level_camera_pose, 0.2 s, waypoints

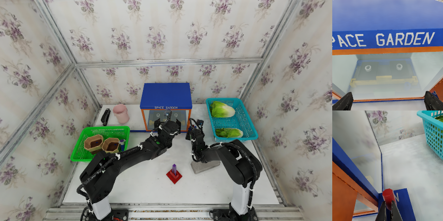R 153 781 520, 4 36 93, 97 23 -12, 7. L -8 651 490, 5 32 95, 100 1 -6, 95. Camera 860, -2 75 66, 100 3 0
R538695380504536593597523488007 L498663373505532595600501494095

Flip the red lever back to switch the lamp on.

R538695377502536593597524489006
